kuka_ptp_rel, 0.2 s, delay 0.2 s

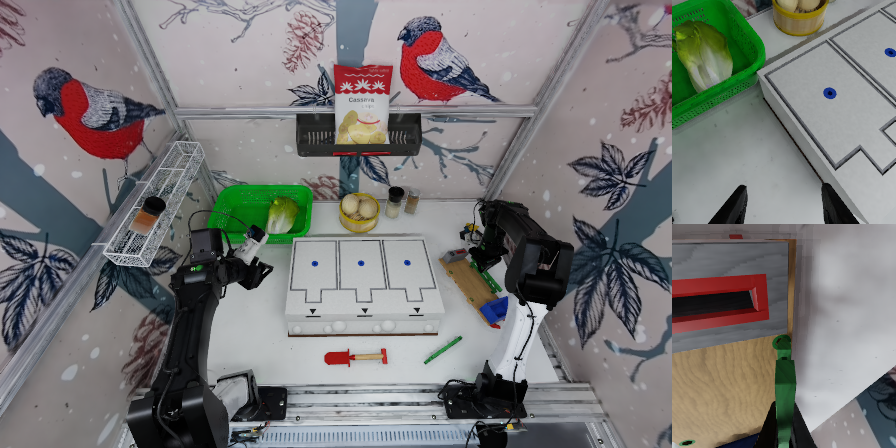R joints -13 127 104 -76 8 -33, 375 -417 64, -18 -11 -98, 36 -93 3, 7. L joints 12 66 58 -47 31 36, 301 280 216, 58 -40 -71, -57 -82 0, 50. Camera -113 78 878, 65 -1 -76, -1 -100 0

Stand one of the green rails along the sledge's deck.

R: PTP_REL {A1 0.02, A2 -0.01, A3 0.28, A4 -0.02, A5 0.75, A6 0.24}
R: GRIP(0.0)
L: GRIP(50.1)
